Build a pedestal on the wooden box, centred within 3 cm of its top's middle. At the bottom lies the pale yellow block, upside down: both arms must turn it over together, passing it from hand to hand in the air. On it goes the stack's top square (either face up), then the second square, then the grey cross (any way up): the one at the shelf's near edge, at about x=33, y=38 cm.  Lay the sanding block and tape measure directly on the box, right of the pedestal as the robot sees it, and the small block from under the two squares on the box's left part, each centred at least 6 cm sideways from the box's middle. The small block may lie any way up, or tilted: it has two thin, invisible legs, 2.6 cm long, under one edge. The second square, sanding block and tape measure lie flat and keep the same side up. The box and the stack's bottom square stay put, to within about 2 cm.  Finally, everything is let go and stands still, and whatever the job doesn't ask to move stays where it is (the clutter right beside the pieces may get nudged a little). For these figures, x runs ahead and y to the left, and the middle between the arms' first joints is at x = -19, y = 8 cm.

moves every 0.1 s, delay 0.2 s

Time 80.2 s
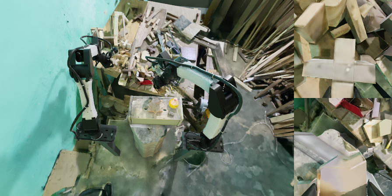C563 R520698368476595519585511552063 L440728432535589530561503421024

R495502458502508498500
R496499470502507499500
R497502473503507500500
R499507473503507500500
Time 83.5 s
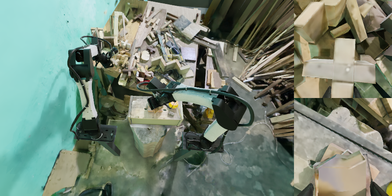C563 R515710345482596523590506543077 L440729432535589530561503421024

R497496502
R497496503
R497493503501500502500 L504486496
R497491503502500503500 L508473491
R497490503502500503500 L508470492
R496487503503500503500 L509455494503499501490
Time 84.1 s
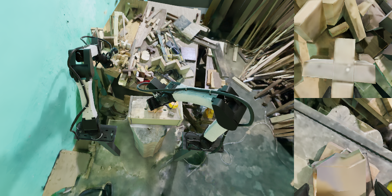C563 R516710345482596523590506543083 L440729431535589528561501421024

R496484504503500504500 L512446491503499502490
R496481505504500505500 L515441489503499502490
R496483504503500504500 L512453495504499502490
R497481505503500504500 L512454494504498503490
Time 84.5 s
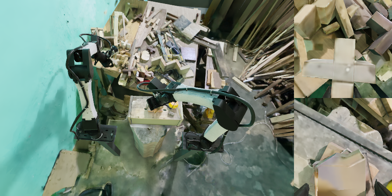C563 R515709345481595524590507543083 L442721427535590525561498421024

R497479506504500505500 L512454490503498504490
R496475509505500506500 L515447486503498504490
R496478509504500505500 L512453494505498503490
R498478512503499503500 L514455491505497503490
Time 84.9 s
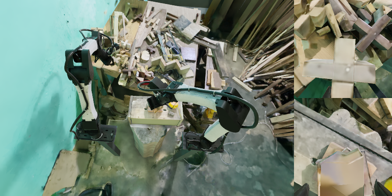C563 R515707345480595525590508544083 L445712422534591523561497421024

R500476514502499502500 L516459483503497503490
R501473517502498503500 L521458475502497504490
R502479523502497503500 L525462470502497504490
R504487527501495502500 L526471464501497504490
